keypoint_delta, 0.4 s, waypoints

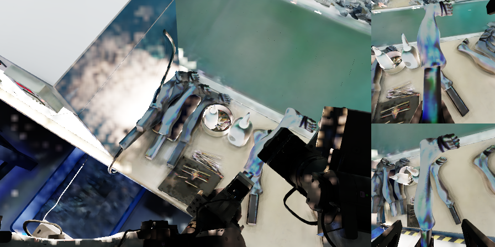R 188 529 164, -2 88 48, 77 32 -55, 80. L 99 616 116, 55 50 67, 76 4 -65, 21. Camera 756, 0 91 41, 100 0 0

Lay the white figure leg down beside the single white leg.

R501500500503502497496499502 L508494499490493514521496487
